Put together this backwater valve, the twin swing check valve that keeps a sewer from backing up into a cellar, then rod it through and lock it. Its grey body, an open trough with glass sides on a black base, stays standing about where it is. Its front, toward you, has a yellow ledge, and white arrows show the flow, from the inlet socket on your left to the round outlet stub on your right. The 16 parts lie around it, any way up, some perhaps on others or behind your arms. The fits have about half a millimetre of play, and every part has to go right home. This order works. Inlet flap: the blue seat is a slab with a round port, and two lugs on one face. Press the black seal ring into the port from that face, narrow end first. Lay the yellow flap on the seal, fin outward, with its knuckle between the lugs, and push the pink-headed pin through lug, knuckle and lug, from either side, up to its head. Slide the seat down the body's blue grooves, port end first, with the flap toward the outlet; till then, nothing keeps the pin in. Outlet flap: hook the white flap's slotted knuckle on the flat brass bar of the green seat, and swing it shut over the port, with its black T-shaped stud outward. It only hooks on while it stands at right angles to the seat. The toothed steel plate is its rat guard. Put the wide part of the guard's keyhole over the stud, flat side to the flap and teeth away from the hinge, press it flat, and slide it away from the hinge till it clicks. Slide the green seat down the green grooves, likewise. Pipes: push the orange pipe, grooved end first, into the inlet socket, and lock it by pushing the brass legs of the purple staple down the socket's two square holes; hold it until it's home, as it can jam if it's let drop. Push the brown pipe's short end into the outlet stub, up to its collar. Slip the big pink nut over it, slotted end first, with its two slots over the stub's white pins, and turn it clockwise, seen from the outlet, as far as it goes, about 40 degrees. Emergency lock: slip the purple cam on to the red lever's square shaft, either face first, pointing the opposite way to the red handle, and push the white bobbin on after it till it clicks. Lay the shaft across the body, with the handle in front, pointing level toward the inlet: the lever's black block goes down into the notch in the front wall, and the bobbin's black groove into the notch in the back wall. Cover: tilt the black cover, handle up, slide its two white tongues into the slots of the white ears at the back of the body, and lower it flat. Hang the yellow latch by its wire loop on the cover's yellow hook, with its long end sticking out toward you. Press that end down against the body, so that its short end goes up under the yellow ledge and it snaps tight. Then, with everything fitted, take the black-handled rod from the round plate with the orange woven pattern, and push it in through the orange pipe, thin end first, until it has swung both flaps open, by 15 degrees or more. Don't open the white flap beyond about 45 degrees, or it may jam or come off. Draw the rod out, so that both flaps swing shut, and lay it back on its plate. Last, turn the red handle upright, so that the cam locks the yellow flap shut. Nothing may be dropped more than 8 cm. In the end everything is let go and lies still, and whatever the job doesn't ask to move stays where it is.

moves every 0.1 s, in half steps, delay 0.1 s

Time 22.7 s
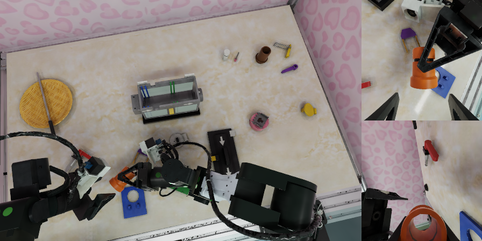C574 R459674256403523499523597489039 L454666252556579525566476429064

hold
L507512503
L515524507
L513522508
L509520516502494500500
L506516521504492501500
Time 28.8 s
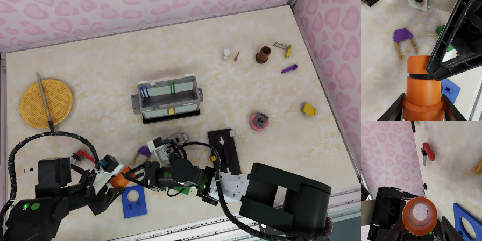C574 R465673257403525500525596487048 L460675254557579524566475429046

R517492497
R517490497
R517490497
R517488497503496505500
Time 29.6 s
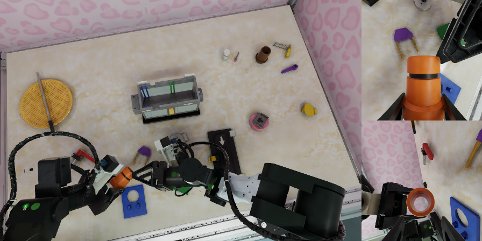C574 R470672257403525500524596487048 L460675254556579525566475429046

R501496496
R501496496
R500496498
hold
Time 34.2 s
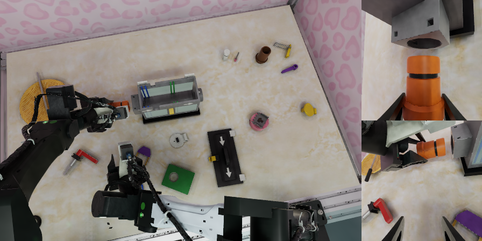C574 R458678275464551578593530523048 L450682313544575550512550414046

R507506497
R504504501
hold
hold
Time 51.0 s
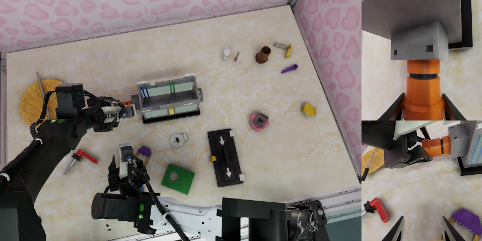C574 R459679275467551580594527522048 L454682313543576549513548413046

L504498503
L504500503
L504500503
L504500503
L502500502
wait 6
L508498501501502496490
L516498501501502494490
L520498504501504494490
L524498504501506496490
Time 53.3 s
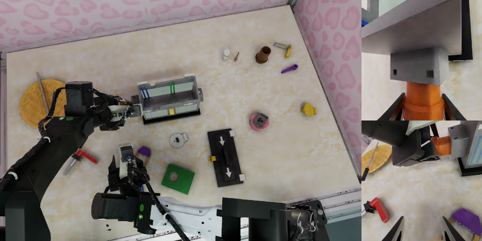C574 R459679275467551580594527522048 L459681314543577547511547413046

L511498506
L511496506
L511496506
L509498506
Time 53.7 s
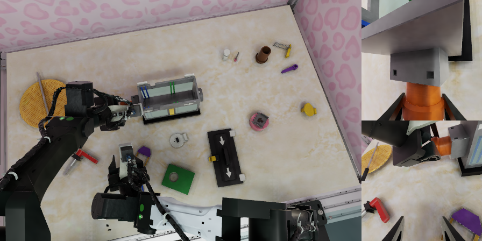C574 R459679275467551580594527522048 L460681314543577547512547413046

L509496508
L505496507
L503496507
L503496507
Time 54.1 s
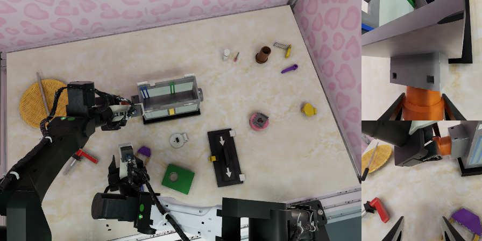C574 R459679275467551580594527522048 L460682314543577547513547413046

L503498505
L503496505
L503496507
L503496505
L503496505
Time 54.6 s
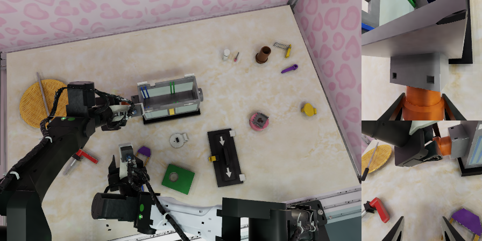C574 R459679275467551580594527522048 L460682314543577547513547413046

L503496505
L503496505
L504498503502502500514
L504500501500500500507
hold
L476510498495492507500
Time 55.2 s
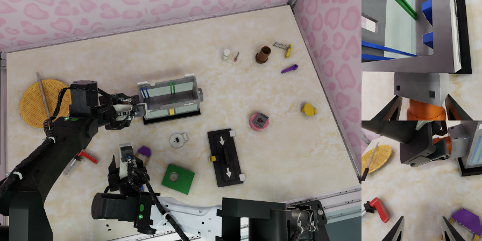C574 R459679275467551580594527522048 L464680315547574548512549413055

L476512496495494507500
L476512496494494509500
L473508493495494507500
L469504490497492507500
L466494486497492507500
L463486479497494507500
L455464467497494507500
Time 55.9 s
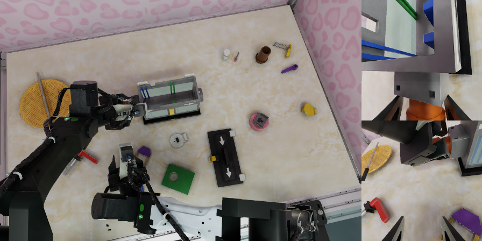C574 R459679275467551580594527522048 L464680314548574548512548413053

L443448455494496509500
L447462460492494509500
L457486468490496508500
L470510474488496508500
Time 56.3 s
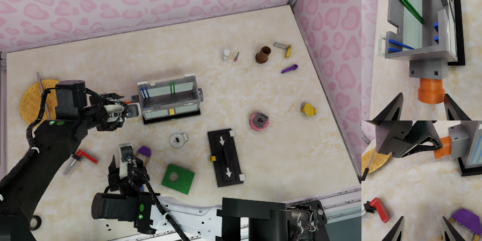C574 R459679275467551580594527522048 L461671312548572550513551415053

L471518478488496508500
L471516482490494508500
L470514484492494509500
L474512489494494509500
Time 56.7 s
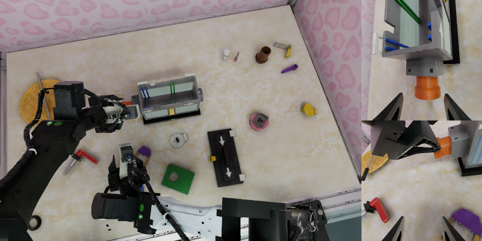C574 R459679275467551580594527522048 L460671310548574548512548413053

L479510492497494507500
L487506495499496506500
L492500499
L496496501
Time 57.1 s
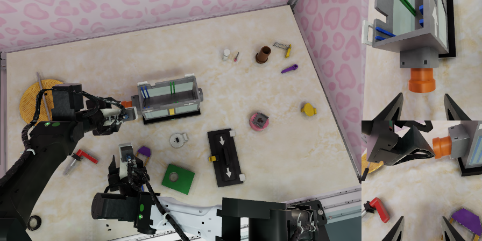C574 R459679275467551580594527522048 L458673308546576546513546412053

L497494504
L500496502
hold
hold
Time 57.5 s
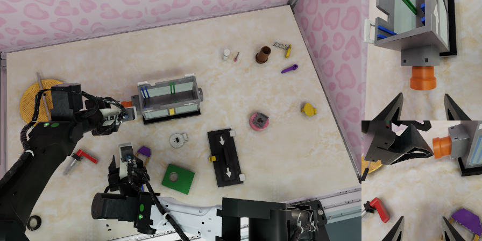C574 R459679275467551580594527522048 L457673308544576547513547413053

hold
R522482490500502498500 L502500502500500500508
R546464482498504498500 L500500502500500500508
R563448477496506497500 L502500502500500500505
R566426494498510502500
R566418514497512506500
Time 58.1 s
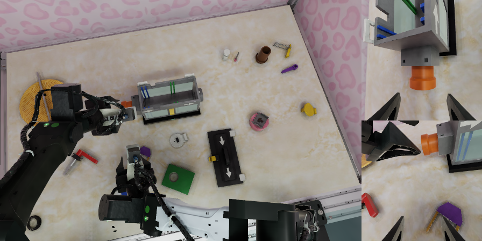C574 R466679273471554579595523520048 L457673308544576547513547413060

R575432532498514502500
R563456532498512498500
R566464541496512497500
R568464541496512497500
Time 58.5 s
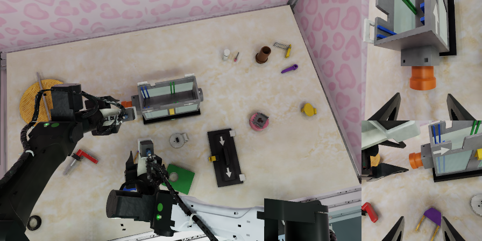C574 R474670277474555580596524515048 L457673308544576547513547413060

R577458545494512497500
R555458535496508499500
R553458532494508499500
R557464533493506497500
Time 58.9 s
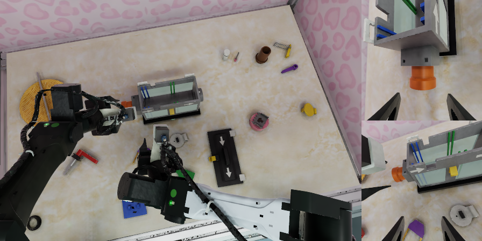C574 R484666284481556581597523507048 L457673308544576547513547413060

R572466540491508494500
R557468531494506497500
R557466531495504495500 L506494489496492499500
R560468529493504495500 L510490478493484497500
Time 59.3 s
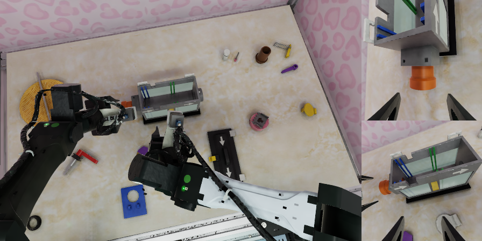C574 R493662290486558580597522500048 L457673308544576547513547413060

R571466536493504493500 L512486466487476495500
R558470529495504495500 L512488466489480496500
R556468529495504495500 L511492461485476495500
R558470529493502493500 L508500457483472495500
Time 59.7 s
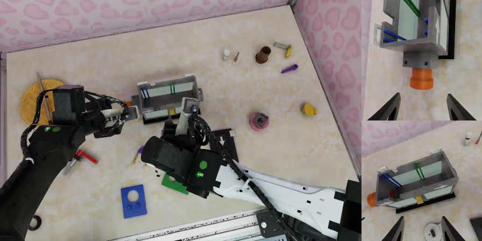C574 R503658297492560579598521494048 L459670306541577549520545413060

R568466537491504492500 L508504447478468496500
R556466529495504495500 L506502456482476497500
R554464528495502495500 L506502458482474497500
R554464528493502495500 L504506456483472495500
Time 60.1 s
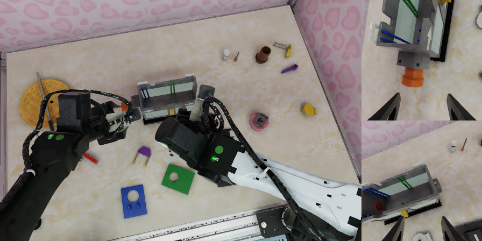C574 R512655304498563578598517488048 L461668302537579548530539413060

R562456538493504497500 L508508449481468494500
R547456531 L504506456484474497500
R543448530498502502500 L504504458482470497500
R547448533498502500500 L505508452478464496500
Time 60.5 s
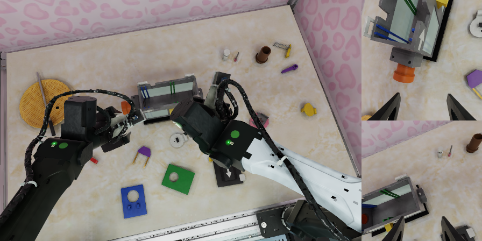C574 R522653309505566575597513482048 L463668297533582548541533415060

R540452528 L505512452480468496500
R543450530498502500500 L506516444476464496500
R536452525498500502500 L505520440474458495500
R521458516 L508526434472452495500
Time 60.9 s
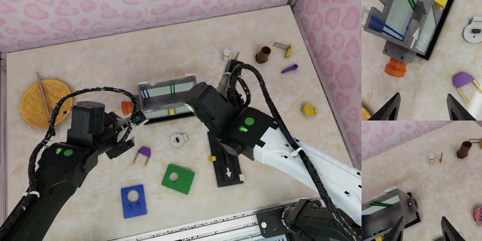C574 R529649315509568573597511478048 L465668292528585545553526419060

R511466508 L507530430472450495500
R500470498502494502500 L505536432471446495500
R496470497503494505500 L502542433471446495500
R494468499503494505500 L497534451478458498500
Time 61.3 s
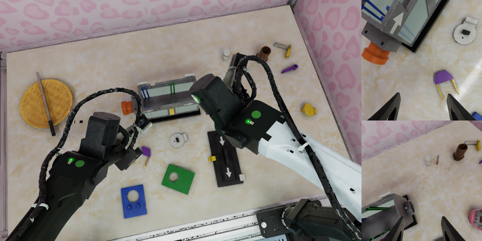C574 R532648316510569572597510477048 L469671284522589540570515430060

R494468499503496505500 L495534452480462498500
R494470499503496505500 L496530458484464499500
R496482499 L498532457484468499500
R500494500 L497528461486474499500
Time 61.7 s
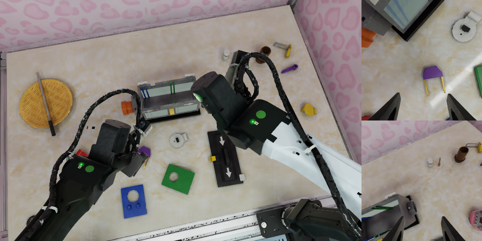C574 R531645316508568573597512479048 L470674279518591536580508440060

L494524464488476500500
L494522468487478502500
L494522468489480502500
L494522468489482502500
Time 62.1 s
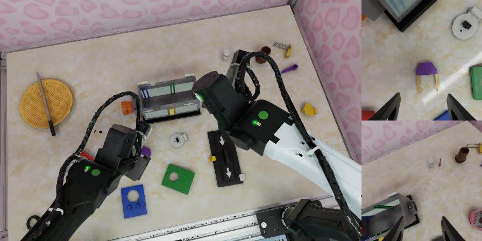C574 R531644316507568573597512480048 L471677275516593533586503449060

L492524468489484502500
L492522468489484502500
L491518474491488502500
L490516478493492505500
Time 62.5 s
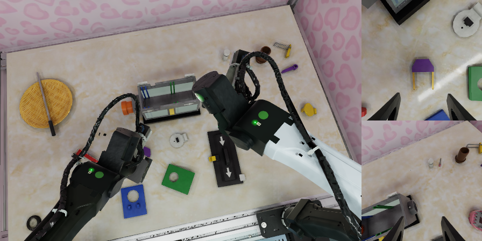C574 R531644316507568573597512480048 L472678273515594531589501455060

L489514482493494505500
L489512482495496505500
L487512481495496505500
L487512481495496505500
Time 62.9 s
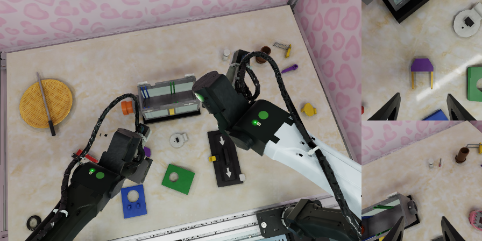C574 R531644316507568573597512480048 L472679273515594531590500456060

L488510486495498505500
L494504491
L497502495
hold
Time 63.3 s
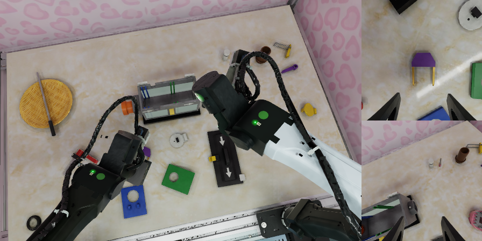C574 R531644316507568573597512480048 L471680271512595529590501457060

hold
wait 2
L501512506
L502526511
L505538515
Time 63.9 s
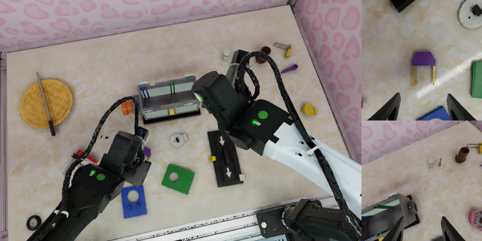C574 R531644316507568573597512480048 L471680270512595529590502457060

L507544520
L507536518
L507528520
L507526520
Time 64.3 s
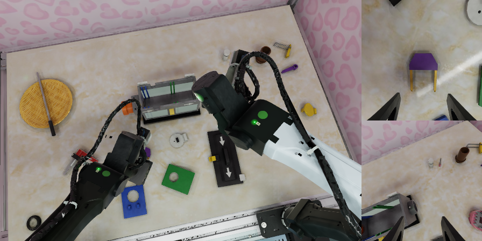C574 R531644316507568573597512480048 L471685271512595528590502457060

L507526520
L505528515
L505526515
L505528515
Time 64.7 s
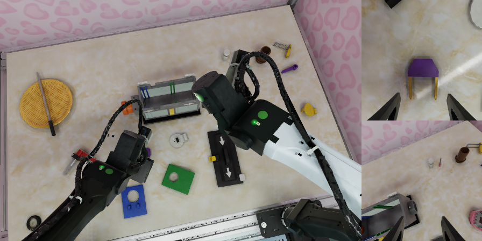C574 R531644316507568573597512480048 L472688273512595529590502457060

L504528513
L504524511
L502516509
L502512509
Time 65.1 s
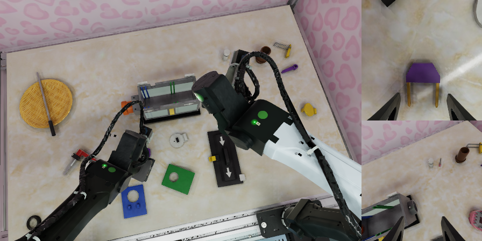C574 R531644316507568573597512480048 L472690273512595529590502457060

L502512509
L501512506
L501512506
L501510504
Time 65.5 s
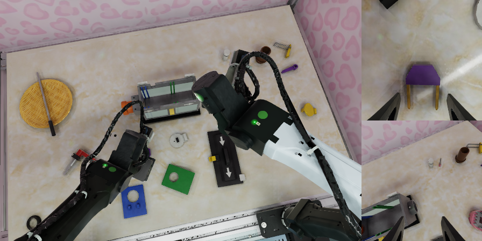C574 R531644316507568573597512480048 L472691274512595529590502457060

L502504502
hold
hold
hold
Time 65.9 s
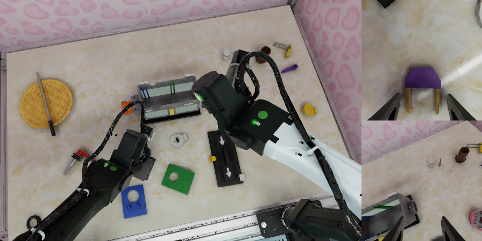C574 R531644316507568573597512480048 L473692274512595529590502457060

hold
L500500500500502498471
L500500500500500498471
L500500500500500498484
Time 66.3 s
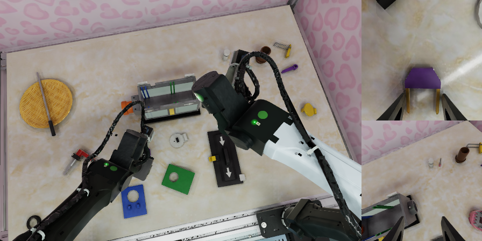C574 R531644316507568573597512480048 L473692274512595529590502457045

L500500500500500498490
L498500500500500500490
L498500500500500500490
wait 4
R500500500500500500475 L498482498
R500500500500500500475 L498464498
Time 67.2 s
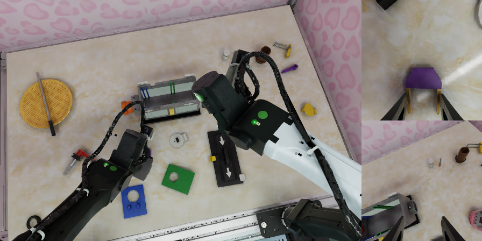C574 R531644316507568573597512480042 L473692275513595529590502457042

R500500500500500500488 L498454500505510495490
L499444504512520490490
R479512480504498509500 L501450508517526485490
R458522462507494516500 L502466500515530486490
